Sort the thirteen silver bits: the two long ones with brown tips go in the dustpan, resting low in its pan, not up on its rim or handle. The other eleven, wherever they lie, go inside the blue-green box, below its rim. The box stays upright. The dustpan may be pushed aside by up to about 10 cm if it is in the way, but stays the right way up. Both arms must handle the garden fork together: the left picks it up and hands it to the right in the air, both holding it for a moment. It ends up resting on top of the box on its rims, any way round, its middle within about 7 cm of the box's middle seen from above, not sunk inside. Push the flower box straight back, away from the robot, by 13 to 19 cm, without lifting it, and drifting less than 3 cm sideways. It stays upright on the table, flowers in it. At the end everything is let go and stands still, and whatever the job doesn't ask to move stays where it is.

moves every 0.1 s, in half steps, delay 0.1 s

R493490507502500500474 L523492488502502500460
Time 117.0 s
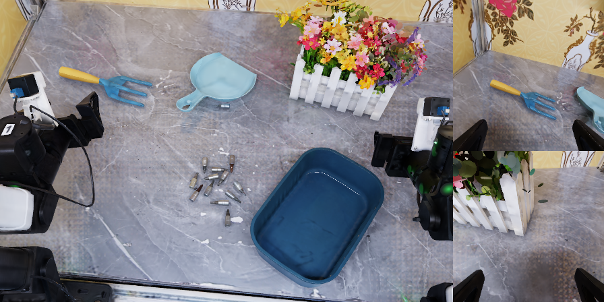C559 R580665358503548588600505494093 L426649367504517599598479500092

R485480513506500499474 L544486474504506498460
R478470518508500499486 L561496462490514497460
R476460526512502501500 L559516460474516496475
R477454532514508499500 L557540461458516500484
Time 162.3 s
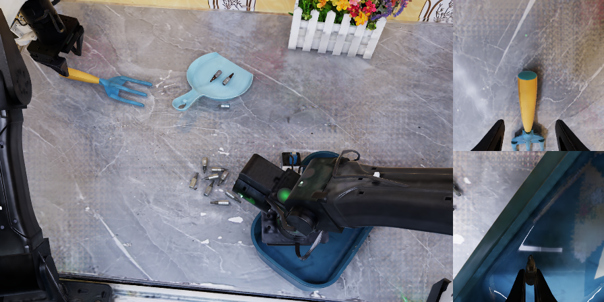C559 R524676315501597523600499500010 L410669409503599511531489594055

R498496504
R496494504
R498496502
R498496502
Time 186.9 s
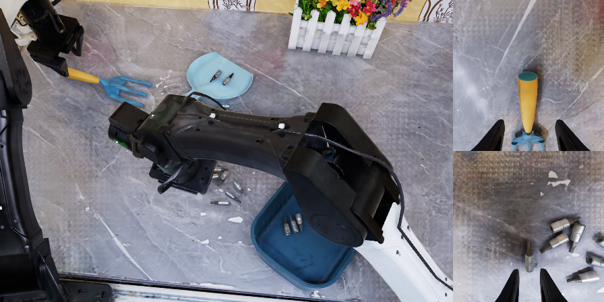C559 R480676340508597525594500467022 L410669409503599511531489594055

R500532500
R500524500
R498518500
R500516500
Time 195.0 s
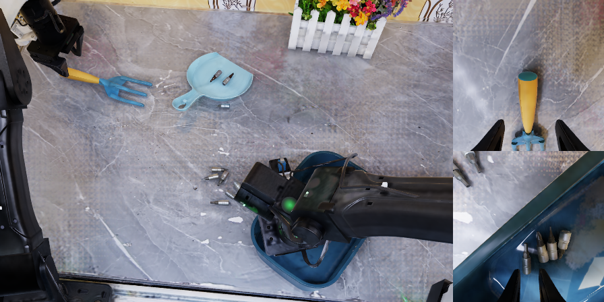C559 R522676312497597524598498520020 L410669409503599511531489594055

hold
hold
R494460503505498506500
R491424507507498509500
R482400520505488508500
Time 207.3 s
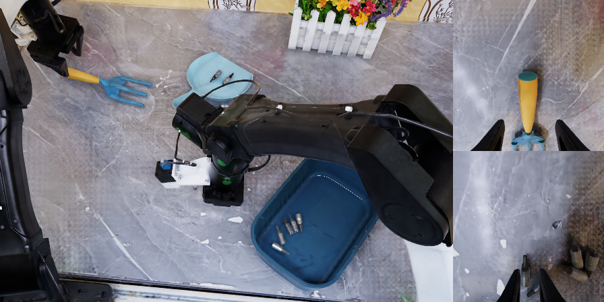C559 R493678331486599502504499600020 L410669409503599511531489594055

R507516491496500496500
R503506494
hold
hold
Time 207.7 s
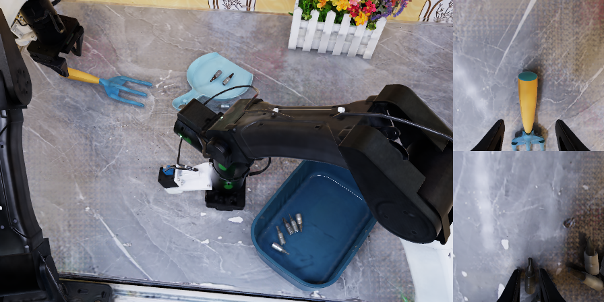C559 R495681329488599500504501600020 L410669409503599511531489594055

hold
R502498500
R504498500
R504498500500500500480
R502496500500500500480
R504496500500500500491
R504496500500500500491
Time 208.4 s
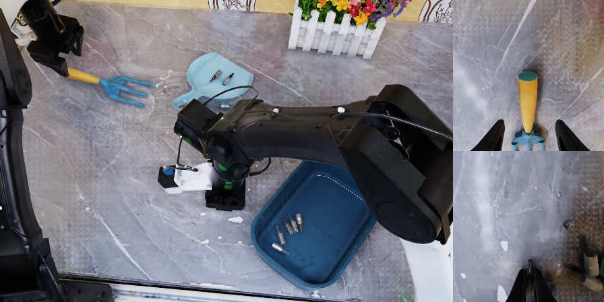C559 R494681330488599500504501600009 L410669409503599511531489594055

R504496500500500500491
R498460502504500504491
R495422507507500509491
R505394506509506511491
R509372507511514515491
R529384507509520515491
R551408503507526511491
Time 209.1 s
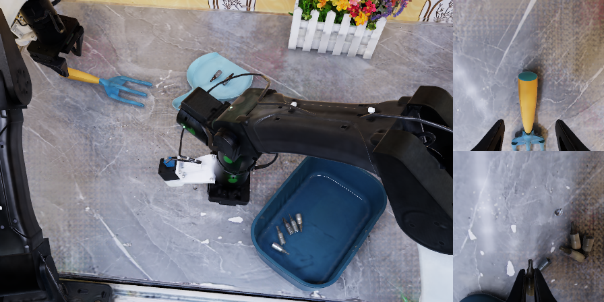C559 R496670328484599503505498600009 L410669409503599511531489594055

R572436501503530508491
R586454498501532506491
R584458500503530506491
R580456501503530510491
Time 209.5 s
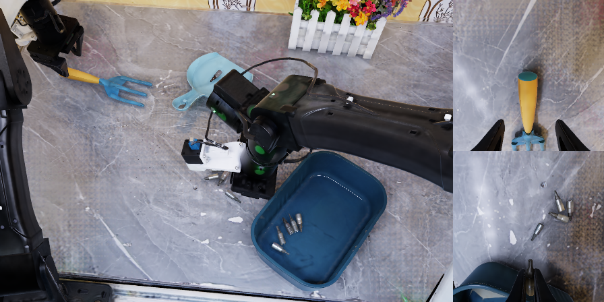C559 R507661328482598506518497598009 L410669409503599511531489594055

R579458503505530510491
R579464503505530510491
R580478501505530510491
R580492501505528510491
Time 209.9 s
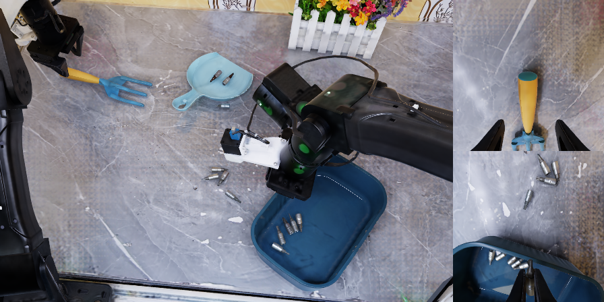C559 R520657326480598509532497595009 L410669409503599511531489594055

R567518504505528510491
R549536511507528511491
R524548516507524509491
R506544522509522509491
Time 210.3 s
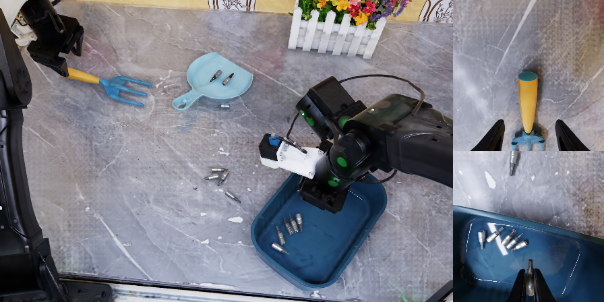C559 R533663323481598510544500590009 L410669409503599511531489594055

R493532529511518509491
R489516531511514509491
R490516527507510505491
R494516525504508504491
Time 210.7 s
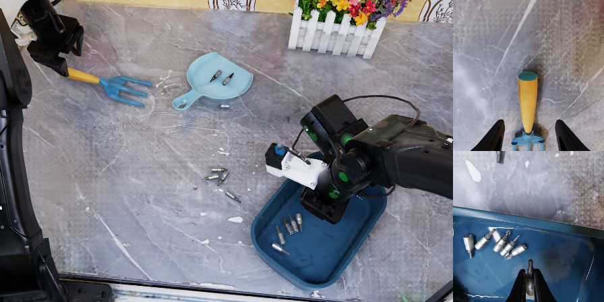C559 R534670323480597511550500587009 L410669409503599511531489594055

R496518520504508504491
R499518516502508502491
R499514516502506502491
R498512516504506502491
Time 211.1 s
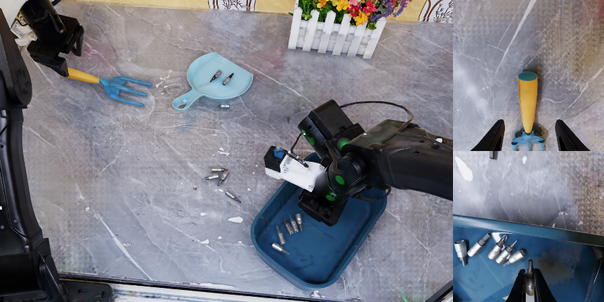C559 R534673324480597511550501586009 L410669409503599511531489594055

R498514516502506502491
R499514514502506502491
R497508514502506502491
R497502514504506504491
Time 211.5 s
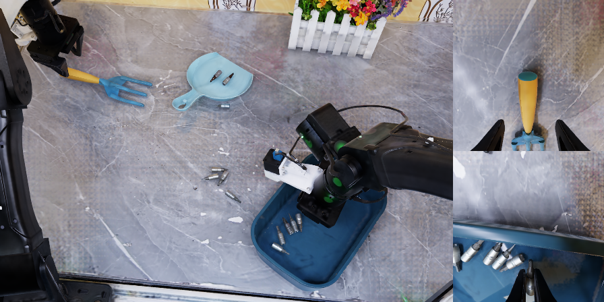C559 R534676324481598510551501586009 L410669409503599511531489594055

R498498516504506504491
R497496514504504504491
R497496514504504502491
R499496514504504502491
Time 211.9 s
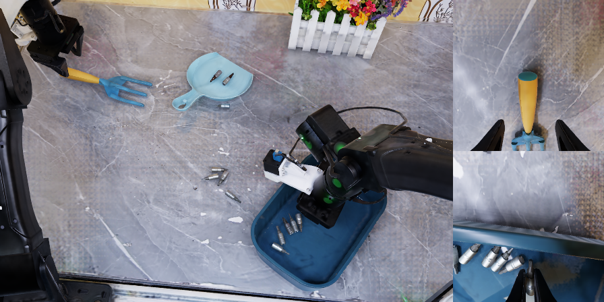C559 R534676324480598510551501586009 L410669409503599511531489594055

R499496512504504502491
R499496510
R499498508
R501498506
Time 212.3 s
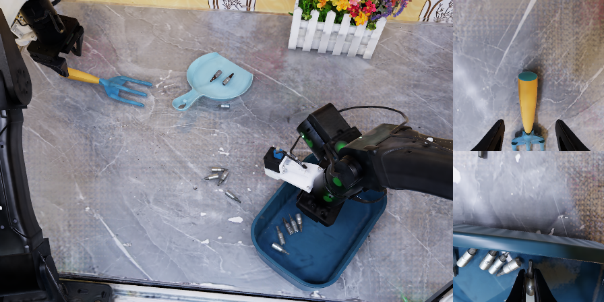C559 R533676325480597512552501585009 L410669409503599511531489594055

R500498504
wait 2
R500498502500500500514
R500498502500500500514
R500498502500500500512
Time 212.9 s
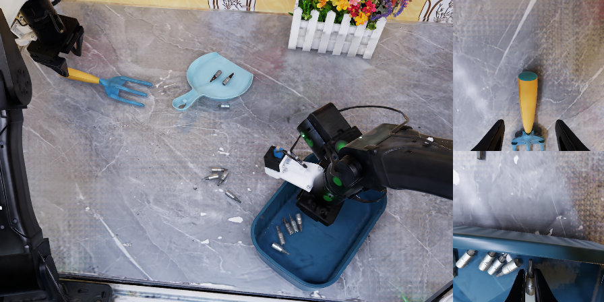C559 R533676325480597512553501585016 L410669409503599511531489594055

hold
hold
hold
R496460504506500501500
R495424509511500505500
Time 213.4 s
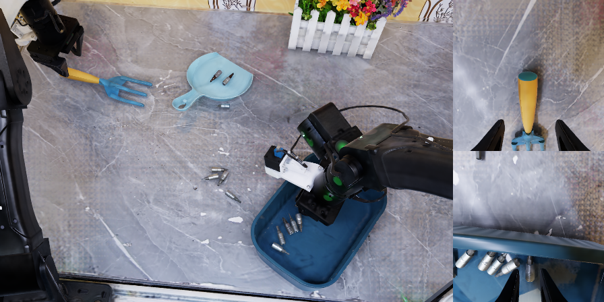C559 R533676326480597512553501585022 L410669409503599511531489594055

R481398510511502505500
R470390505507504505500
R454420500500506500500
R443454491494506497500
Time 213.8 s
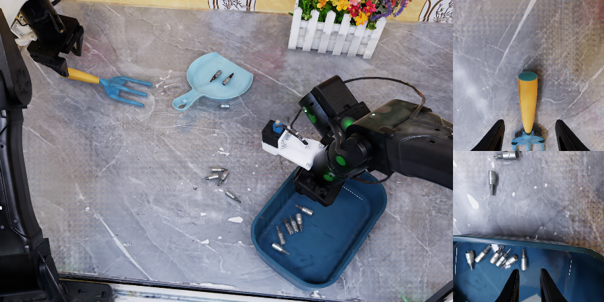C559 R529661330476595519554497584022 L410669409503599511531489594055

R433488492491508495500
R430510499491510495500
R428522505494512497500
R425520511498512500500
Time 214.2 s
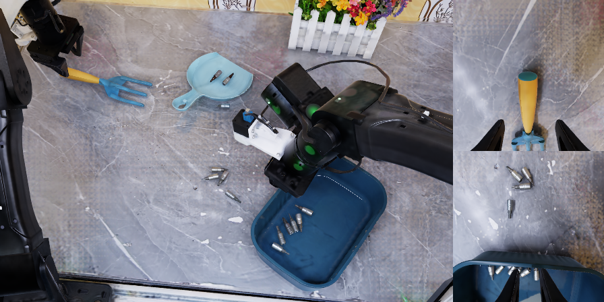C559 R518658330477596516555499583022 L410669409503599511531489594055

R421524515500512502500
R417526520502510504500
R423538519504510504500
R433548518504510504500
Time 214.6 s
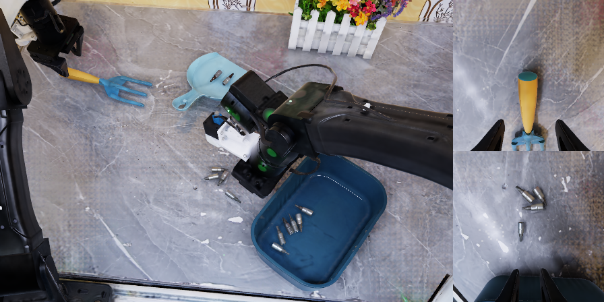C559 R506663332479597515558501581022 L410669409503599511531489594055

R455536512504508504500
R471536511504506504500
R479532508504504502500
R484536505
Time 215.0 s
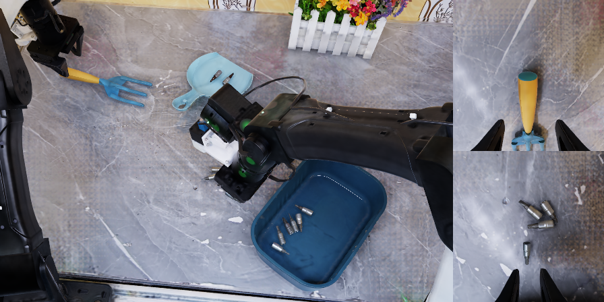C559 R501670334480597515561501579022 L410669409503599511531489594055

R490542499
R493538495500500498500
R497536490
R501534488
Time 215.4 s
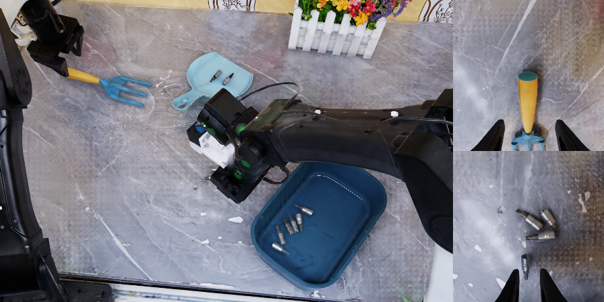C559 R499674335479597516562501578022 L410669409503599511531489594055

R503534486498498496500
R503532486
R503534486
R503530486498498496500
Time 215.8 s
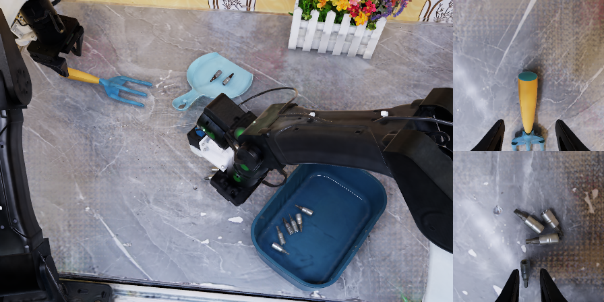C559 R499677335480597515563501578022 L410669409503599511531489594055

R503526486
R501520486
R501516486
R501514486
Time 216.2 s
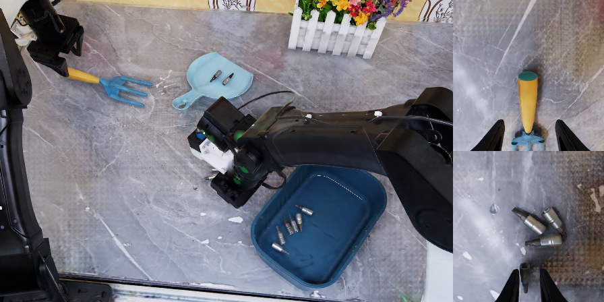C559 R499679335480597515563501578022 L410669409503599511531489594055

R503514486
R503512488
R503508494
R502504498
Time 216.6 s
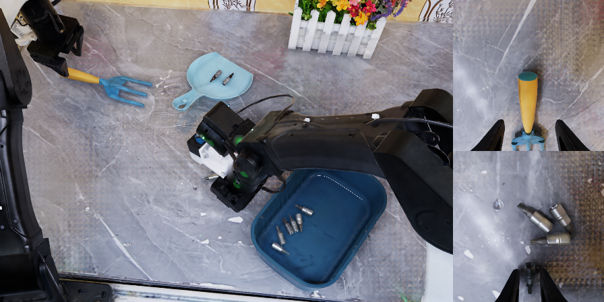C559 R499680333481597514562501579022 L410669409503599511531489594055

hold
hold
hold
hold
R500500500500500498478
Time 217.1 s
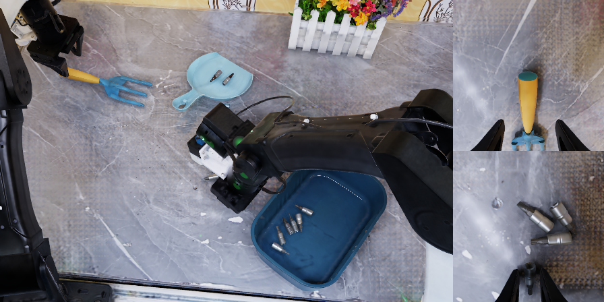C559 R499681333481597514562500578022 L410669409503599511531489594055

R500500500500500498478
R500500500500500500490
R500500500500500500491
R500500500500500500491
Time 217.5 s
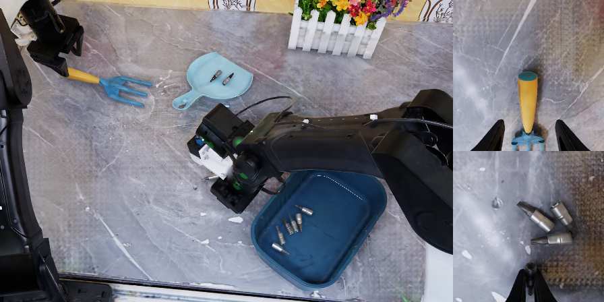C559 R499681333481597515562500578010 L410669409503599511531489594055

R496464504504500504491
R493426507507500509491
R501394506509500509491
R503364508511500511491
R521366510511500511491
R545390506507500507491
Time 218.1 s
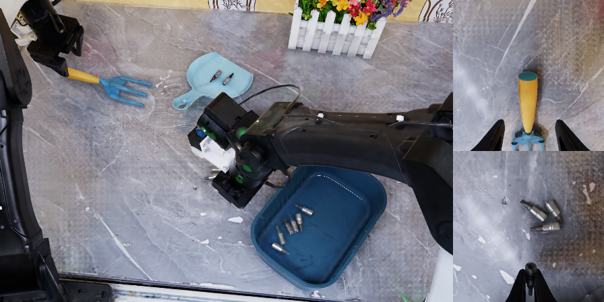C559 R500671333480597516562500578010 L410669409503599511531489594055

R572422499
R586442496
R591454489
R591460483500494500491
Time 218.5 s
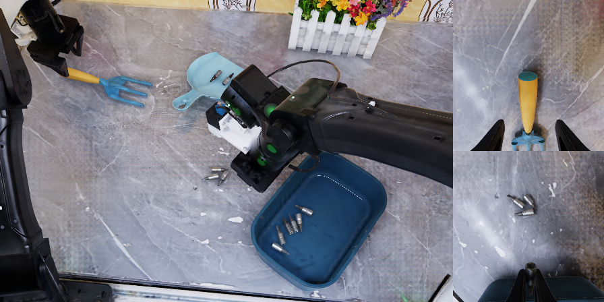C559 R509659334479596519564498577010 L410669409503599511531489594055

R587466486502492502491
R585470488502492502491
R583486488502492502491
R581496488502492504491
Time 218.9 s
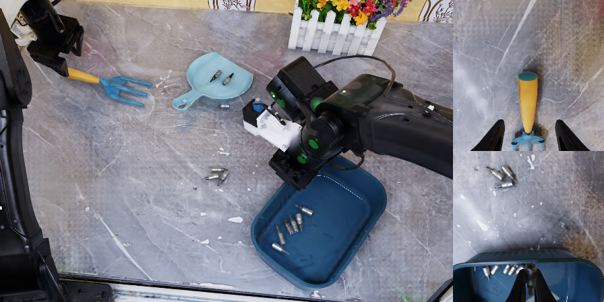C559 R524656333481596520565497576010 L410669409503599511531489594055

R567522488502492504491
R552538493503490506491
R524548500503490506491
R507544507505490508491
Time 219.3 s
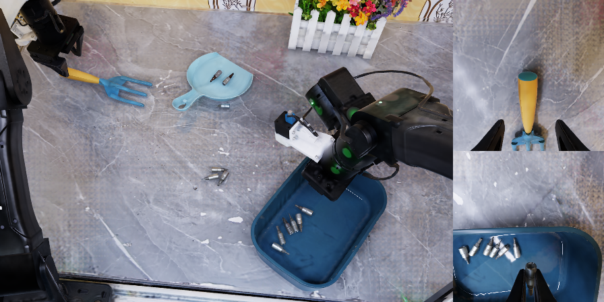C559 R537663330484597517565498576010 L410669409503599511531489594055

R493536513505492510491
R491522513505494510491
R493520511503496508491
R491516509503496508491
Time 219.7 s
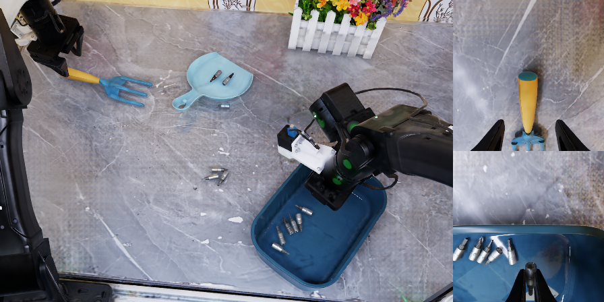C559 R538670330483597516563498578010 L410669409503599511531489594055

R493518507501496506491
R496518502499496506491
R496514502501498506491
R496512502501498506491
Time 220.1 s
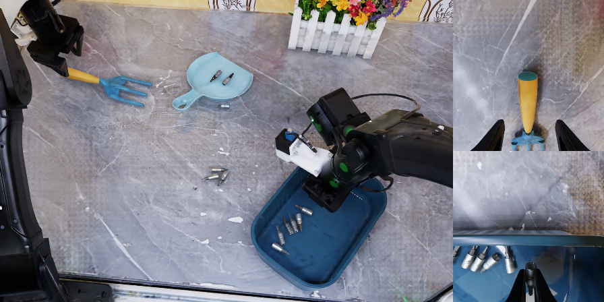C559 R538673330484597515563498578010 L410669409503599511531489594055

R496512502
R496512502498498504491
R496508502
R496502502
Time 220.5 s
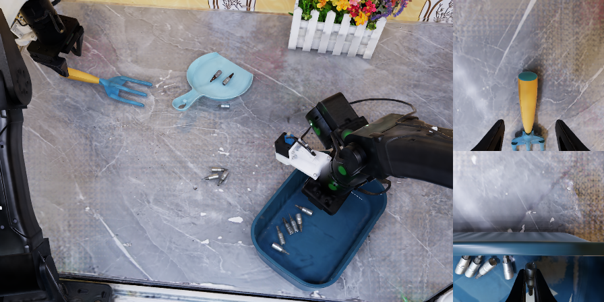C559 R538676330484598514563499578010 L410669409503599511531489594055

R496496502501498506491
R496494502503498506491
R496494502503498506491
R496494502503498506491
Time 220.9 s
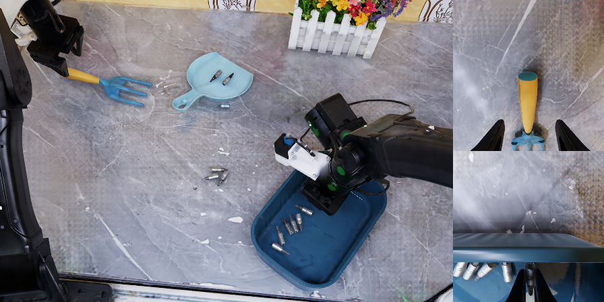C559 R538676330484598514563499578010 L410669409503599511531489594055

R496494502501498506491
R496494502
R498494502
R498494500
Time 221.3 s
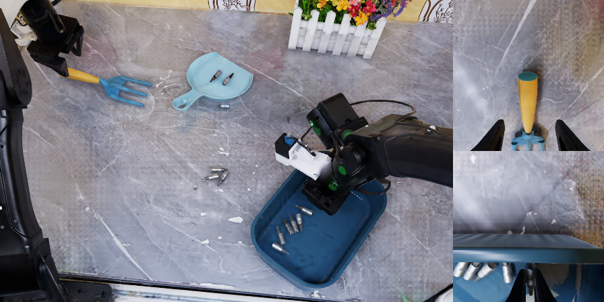C559 R537677330482597513562500578010 L410669409503599511531489594055

R498494500
R498496500
R500498500
hold
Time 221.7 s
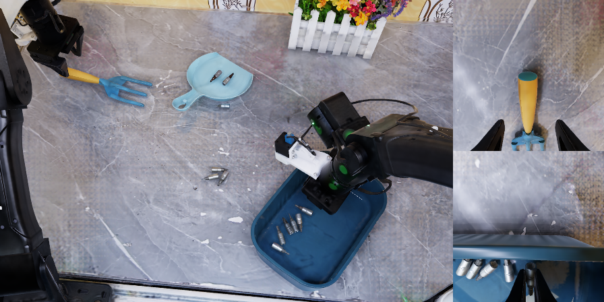C559 R537676331481597514562501579010 L410669409503599511531489594055

hold
R500500500500500500514
R500500500500500500514
R500500500500500500512
hold
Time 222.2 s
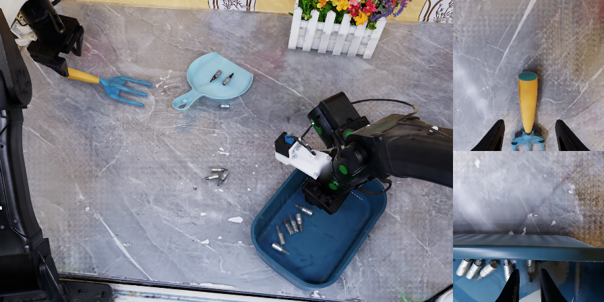C559 R537676331481597514562501579022 L410669409503599511531489594055

hold
hold
R498462504506498503500
R495424509511498505500
R486398517511490509500
